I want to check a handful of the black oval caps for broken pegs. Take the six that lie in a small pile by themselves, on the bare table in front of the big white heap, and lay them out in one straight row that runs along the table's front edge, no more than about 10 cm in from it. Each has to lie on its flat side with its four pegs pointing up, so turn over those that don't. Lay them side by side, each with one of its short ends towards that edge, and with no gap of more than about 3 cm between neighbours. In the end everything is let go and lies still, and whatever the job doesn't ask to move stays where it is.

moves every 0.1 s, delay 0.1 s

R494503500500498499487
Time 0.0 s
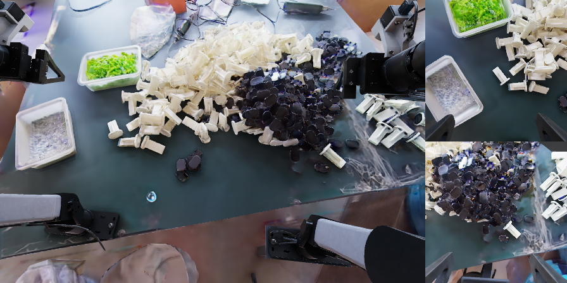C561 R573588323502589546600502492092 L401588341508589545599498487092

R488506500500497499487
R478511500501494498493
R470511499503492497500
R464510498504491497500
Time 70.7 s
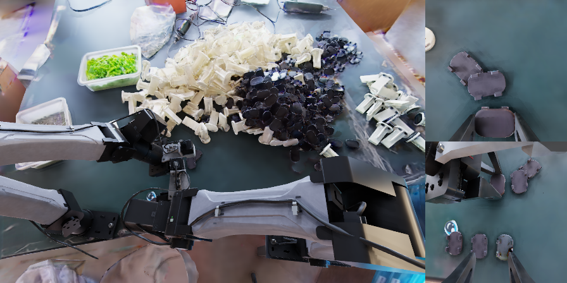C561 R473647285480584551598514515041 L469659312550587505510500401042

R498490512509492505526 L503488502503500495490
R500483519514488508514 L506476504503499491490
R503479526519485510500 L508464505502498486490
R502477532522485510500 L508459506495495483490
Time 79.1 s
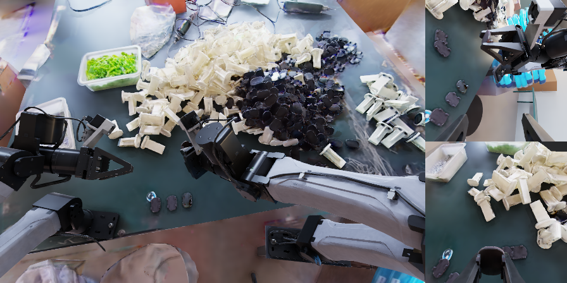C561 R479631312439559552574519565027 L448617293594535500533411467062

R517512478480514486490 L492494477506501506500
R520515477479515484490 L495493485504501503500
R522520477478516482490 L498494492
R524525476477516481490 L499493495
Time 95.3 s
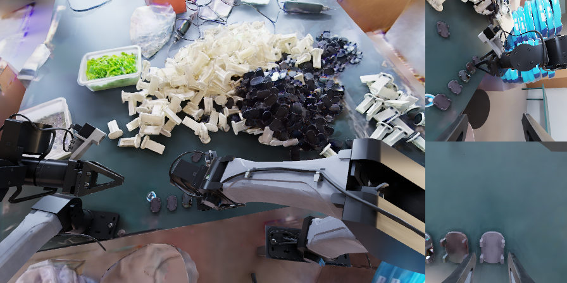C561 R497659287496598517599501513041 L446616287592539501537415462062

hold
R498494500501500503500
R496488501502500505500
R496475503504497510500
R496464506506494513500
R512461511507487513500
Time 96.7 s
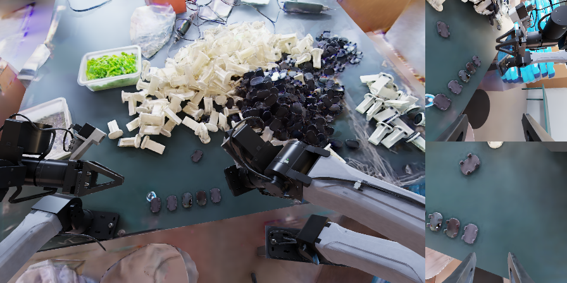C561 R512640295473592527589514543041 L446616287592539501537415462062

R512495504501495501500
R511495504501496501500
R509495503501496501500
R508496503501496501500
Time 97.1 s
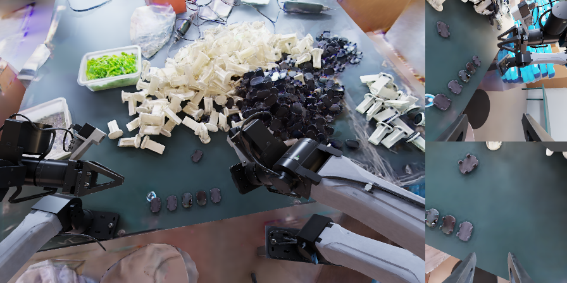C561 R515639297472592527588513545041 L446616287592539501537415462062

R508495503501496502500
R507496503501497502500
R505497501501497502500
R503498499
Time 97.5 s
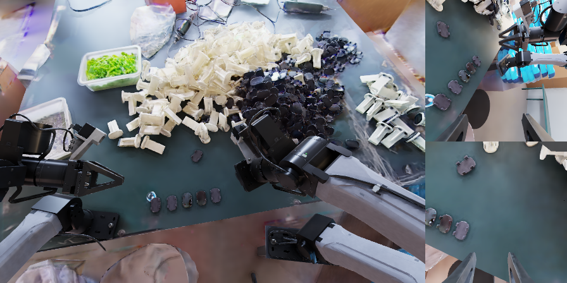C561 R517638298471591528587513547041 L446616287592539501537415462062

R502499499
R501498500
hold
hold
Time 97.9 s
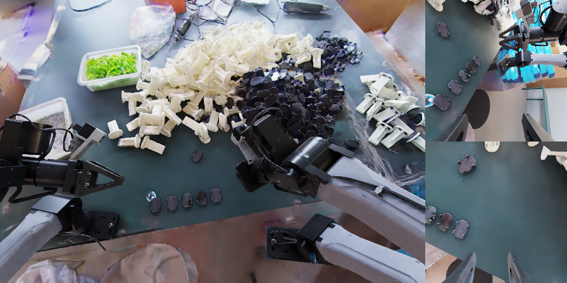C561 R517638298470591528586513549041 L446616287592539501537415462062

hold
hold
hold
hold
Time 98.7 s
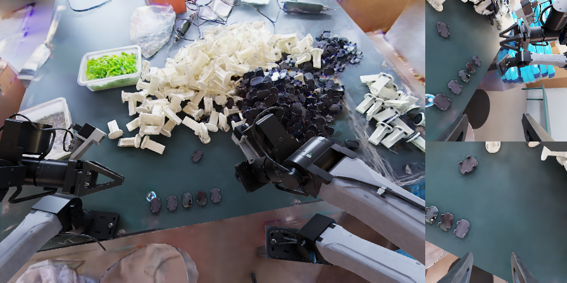C561 R517639298470592527587515546056 L446616287592539501537415462062

R471498524504526503500
R465493531507530504500
R461487536509533506500
R461485537511534507500
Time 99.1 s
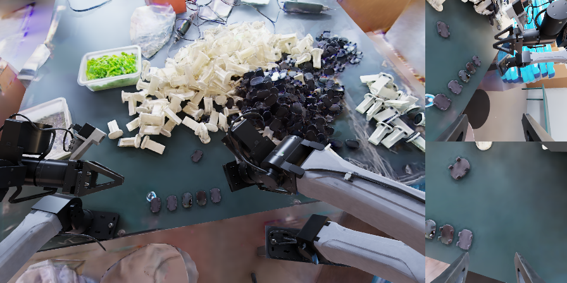C561 R510642300478593529595513529056 L446616287592539501537415462062

R462487536510534507500
R463488534510534506500
R463489534510534506500
R463489533510534506500
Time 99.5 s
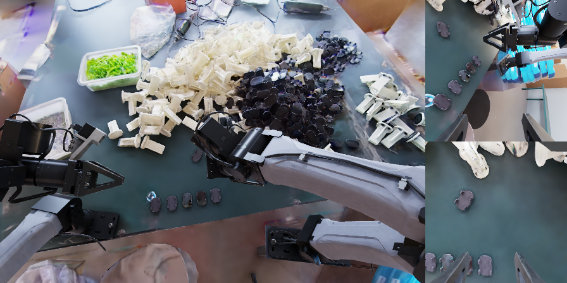C561 R499641307486592538599513503056 L446616287592539501537415462062

R465491531510533505500
R466493529509533504500
R469495526508533503500
R473499523507531501500
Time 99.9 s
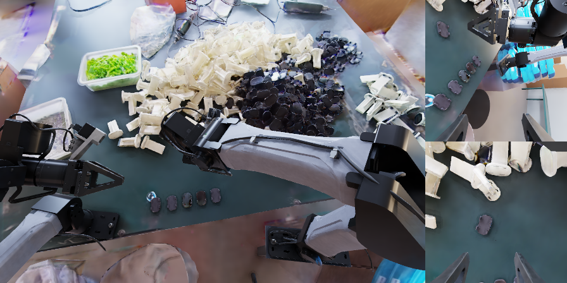C561 R487640316493589545595519477056 L446616287592539501537415462062

R479503519506528499500
R485504514505523497500
R492508509504517495500
R497510505504512494500
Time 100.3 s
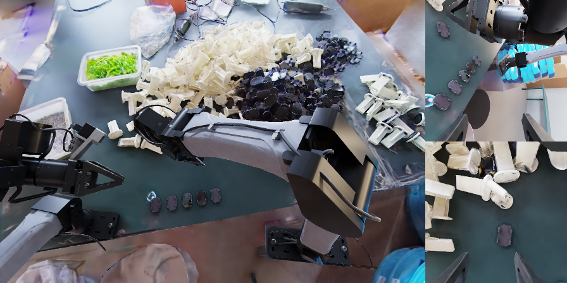C561 R479642321502588547588521457056 L446616287592539501537415462062

R500512503503508493500
R499511503503506493500
R498508503503505494500
R498507503504504494500
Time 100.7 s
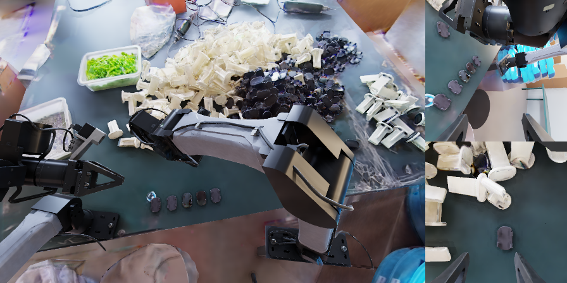C561 R479645322507589545587517453056 L446616287592539501537415462062

R500508502504503494500
R500509501503502493500
R500507501503502494500
R500505502504502495500
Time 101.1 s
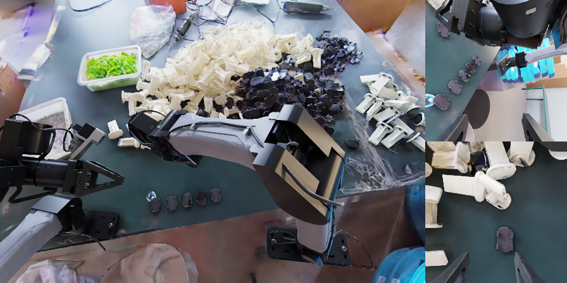C561 R479648322509589544586515452056 L446616287592539501537415462062

R500502502504502495500
R499501502504502496500
R499501502504502496500
R499501502504502496500
R500501501504501496500
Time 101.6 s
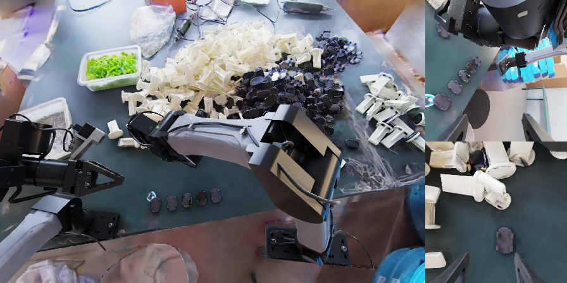C561 R478648322511588545586514452056 L446616287592539501537415462062

R502500501503501497500
R502499501
R502499501
hold
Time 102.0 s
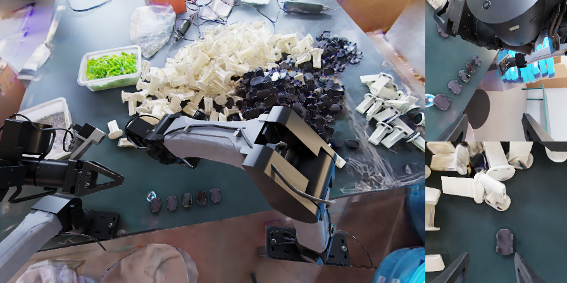C561 R479648322513587548586513451056 L446616287592539501537415462062

hold
hold
hold
R502507499499500498490
R504512499498500497490
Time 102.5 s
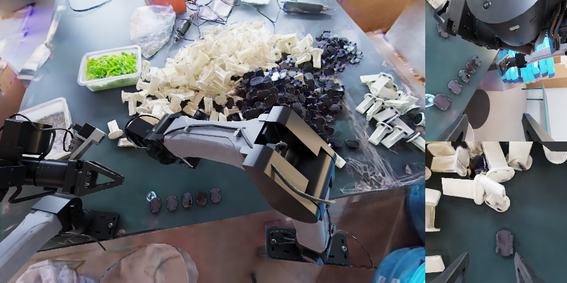C561 R479648322514587548586513451053 L446616287592539501537415462062

R505518498497500495494
R506520498497500494500
R505516498498500495500
R505513498498500496500
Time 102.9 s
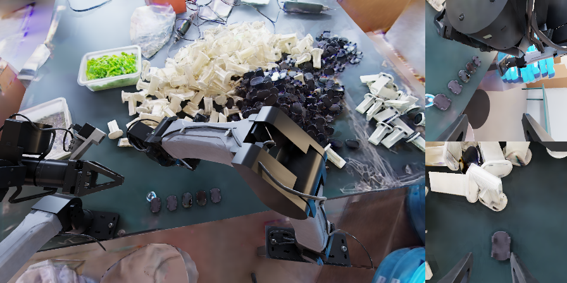C561 R480653322518587546587508451047 L446616287592539501537415462062

R505510499498500497500
R505510499498500497500
R505511498498500497500
R505512498498500496500
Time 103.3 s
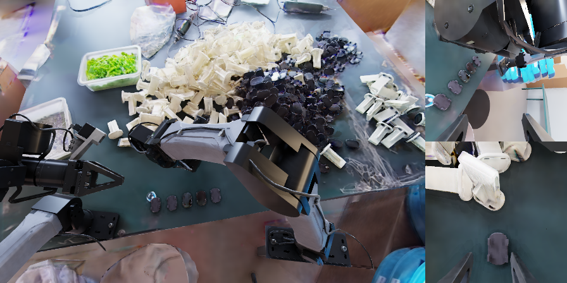C561 R481656321520587544587505451047 L446616287592539501537415462062

R504510498498500497500
R504509499499500497500
R504507499
R503504499
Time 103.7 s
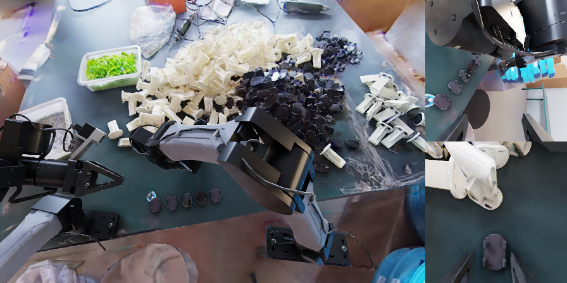C561 R481659321522587543587502451047 L446616287592539501537415462062

R503504499
R503504499
R503504499
R503504499
R503504499
R503504499
R503504499
R503503499
R502502499
R500501500
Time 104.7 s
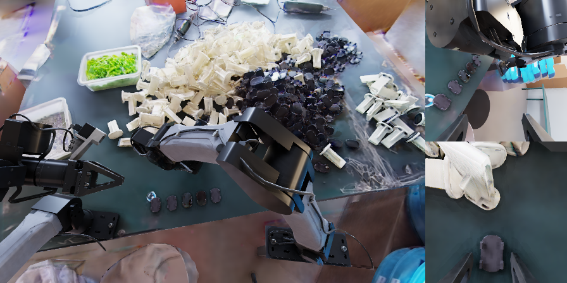C561 R482659321523587543587501451047 L446616287592539501537415462062

hold
hold
hold
R499500501500500500472
R499500500499500500472
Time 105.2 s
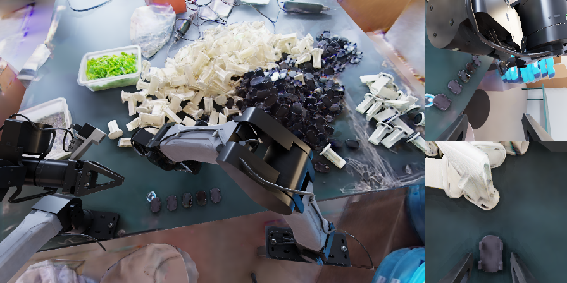C561 R482659321523587543587501451034 L446616287592539501537415462062

R499500500499500500485
R499499500500500500493
R499499500500500500493
R499499500500500500493
R498493501501500502490
R497487501501499504490
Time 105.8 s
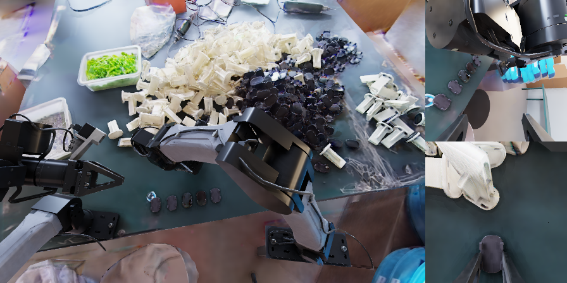C561 R482660321523587543587501451027 L446616287592539501537415462062

R499477498503496506490
R501466494504492508490
R511463484504486508490
R515464478504480507490
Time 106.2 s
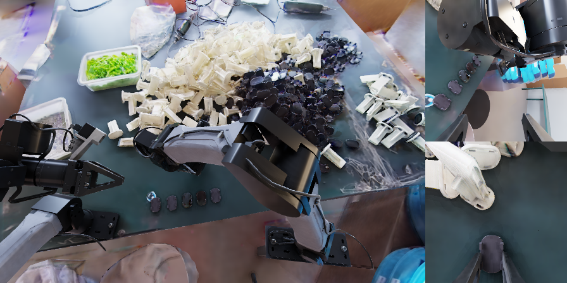C561 R485656319520587545589504454027 L446616287592539501537415462062

R513473478503480505490
R514481477502479503490
R515485476501479502490
R517487475500480501490
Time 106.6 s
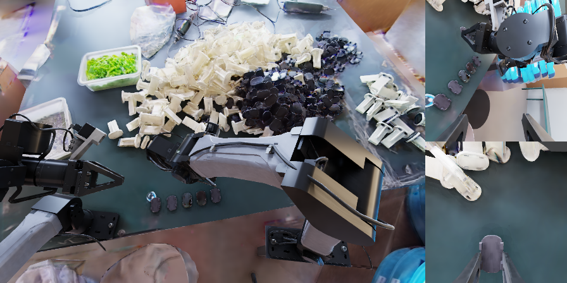C561 R494651310512586549595503470027 L446616287592539501537415462062

R517485474500479502490
R517487472500478502490
R516490473499480502490
R517492472499479502490
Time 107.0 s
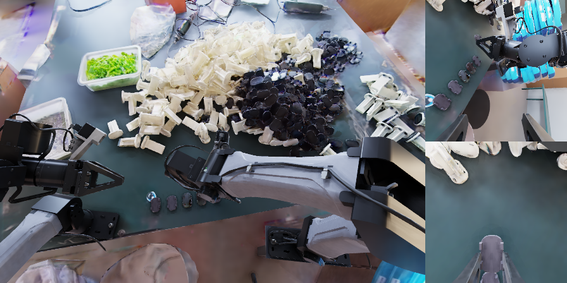C561 R502649302506586550599501487027 L446616287592539501537415462062

R519495470499478501490
R514497476499482501490
R509501478499483502490
R508506479499485502490
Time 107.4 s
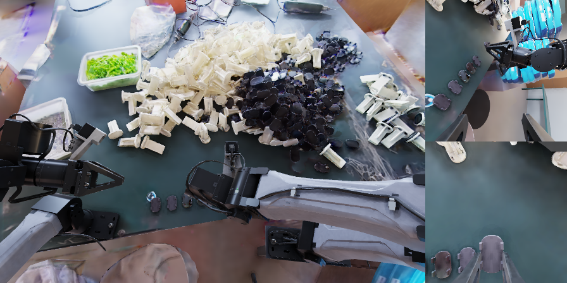C561 R508648295498586551600500503027 L446616287592539501537415462062

R507507481498487502490
R498508488499491504490
R490510495499494506490
R488513496499495505490
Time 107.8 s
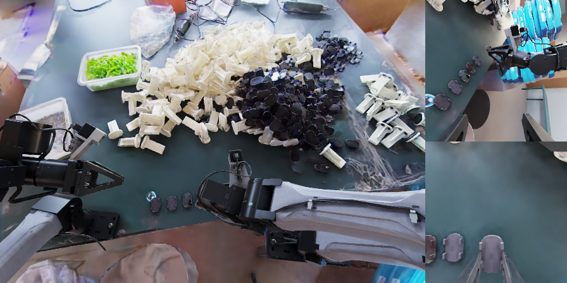C561 R512651291497586550599498510027 L446616287592539501537415462062

R488510497499496505490
R487508497499496505490
R488507497499496505490
R490509496499497504490
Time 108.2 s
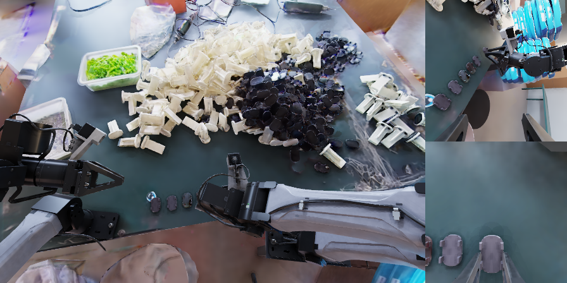C561 R511655291496586550599498511027 L446616287592539501537415462062

R491509496499497504490
R492508496499497504490
R492508497499497504490
R493505497499497504490
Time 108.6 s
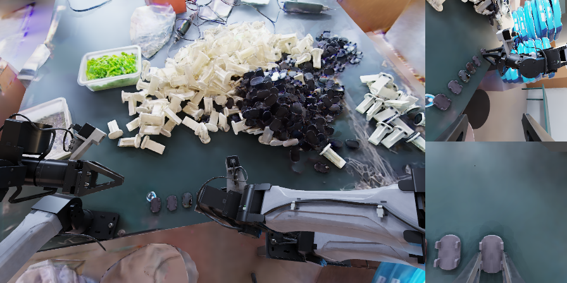C561 R511658290496587550599498512027 L446616287592539501537415462062

R493503497499497504490
R493500497499497504490
R493500497499497504490
R493500497499497504490
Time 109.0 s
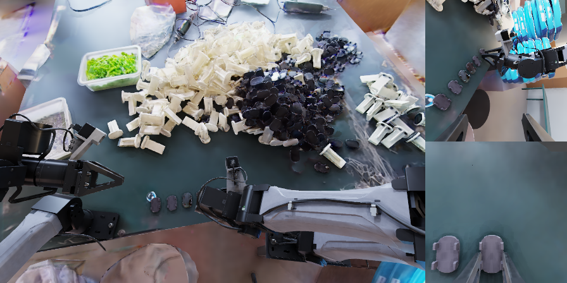C561 R511659290496587550599498512027 L446616287592539501537415462062

R494500497499497504490
R494500497499498503490
R495499497499498502490
R496497499
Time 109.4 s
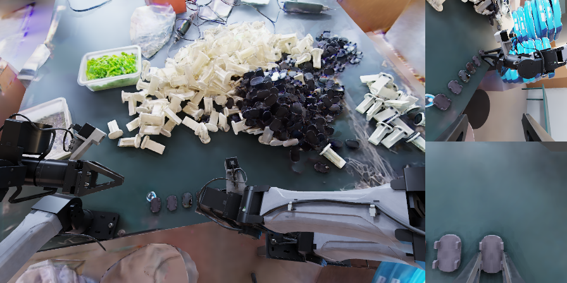C561 R510659290494587549599499513027 L446616287592539501537415462062

R498497500
R498497500
R499498501
hold
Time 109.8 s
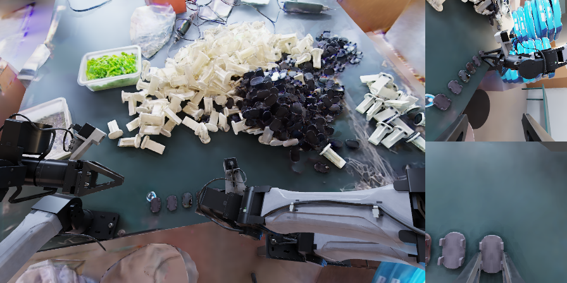C561 R509659289492587549599500514027 L446616287592539501537415462062

hold
R500499501500501500515
R500499501500501500515
R500499501500501500511
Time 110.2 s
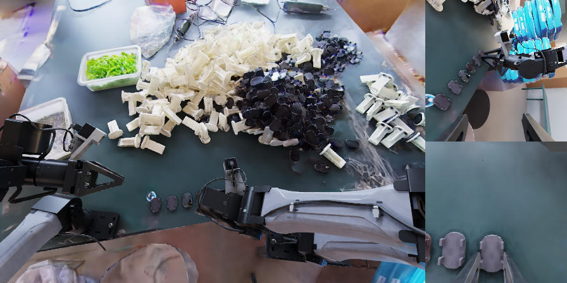C561 R509659289492587549599500514040 L446616287592539501537415462062

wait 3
R498495500500500503500
R496491500501500505500
R493482500502499509500
R493477501502499512500
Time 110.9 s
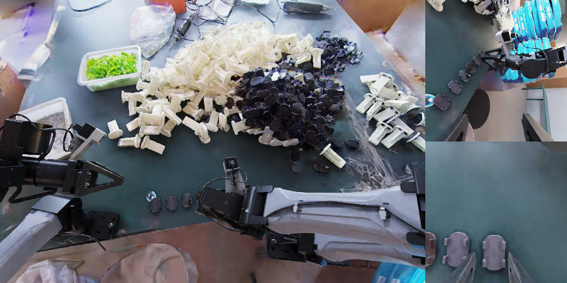C561 R508656290488586550599505515040 L446616287592539501537415462062

R500471505502498511500
R509468509502497510500
R523469515501497504500
R533472518500497500500
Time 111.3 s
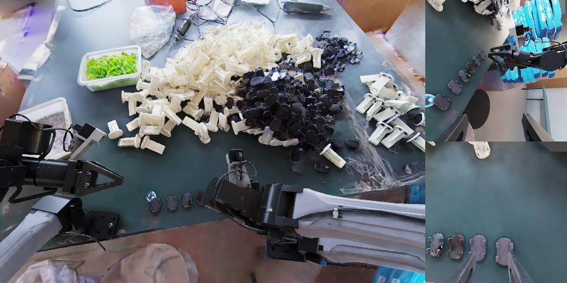C561 R508644293474580554597521515040 L446616287592539501537415462062

R531479517499497497500
R525482514499497497500
R512490506499496497500
R504496500499495498500
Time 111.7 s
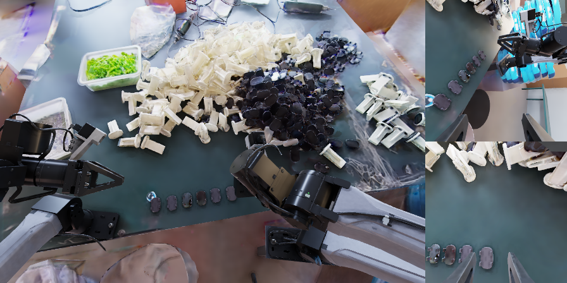C561 R518638299477580555597521511040 L446616287592539501537415462062

R499499498499495499500
R499498499499497500500
R499498500
R499497501
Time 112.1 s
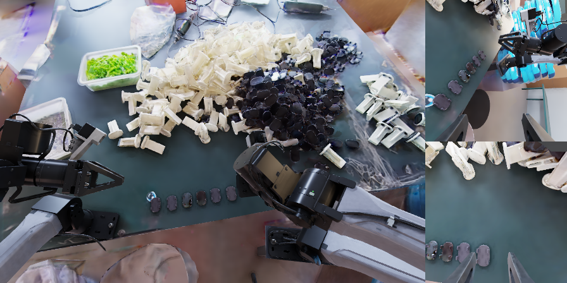C561 R518639298476581553597519515040 L446616287592539501537415462062

R498497501
R498497501
R499498501
hold
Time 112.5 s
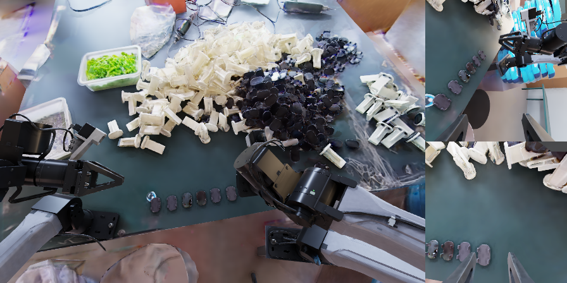C561 R517638298475581553597520515040 L446616287592539501537415462062

hold
hold
hold
hold
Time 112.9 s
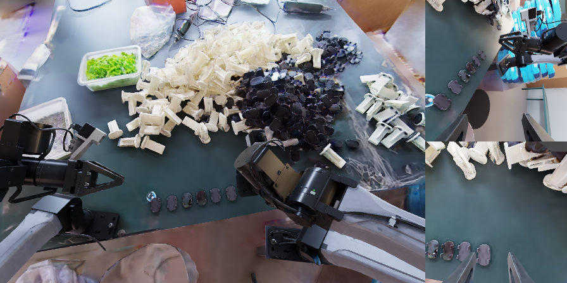C561 R517638298475581553597520515040 L446616287592539501537415462062

hold
hold
hold
hold
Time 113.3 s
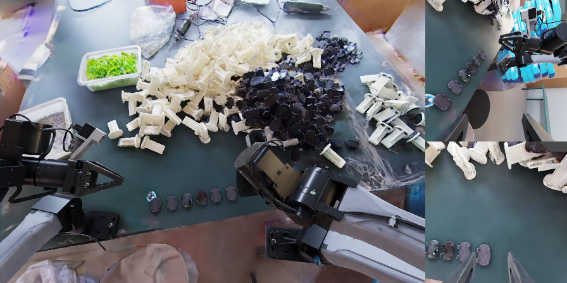C561 R517638298475581553597520515040 L446616287592539501537415462062

hold
hold
hold
hold
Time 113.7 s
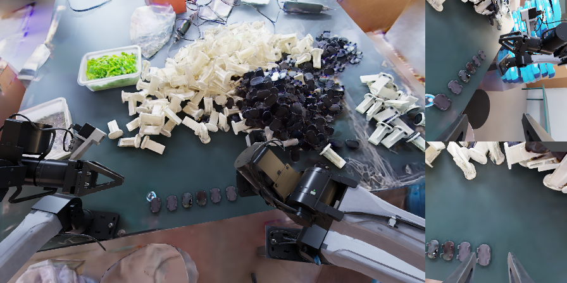C561 R517638298475581553597520515040 L446616287592539501537415462062

hold
hold
hold
hold
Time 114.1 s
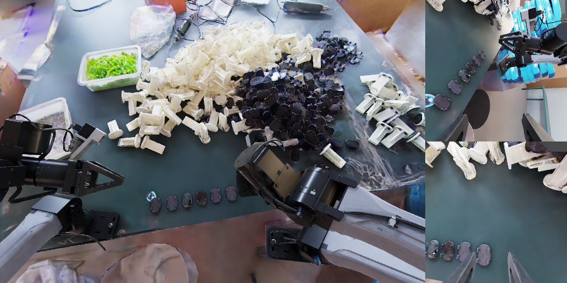C561 R517638298475581553597520515040 L446616287592539501537415462062

done
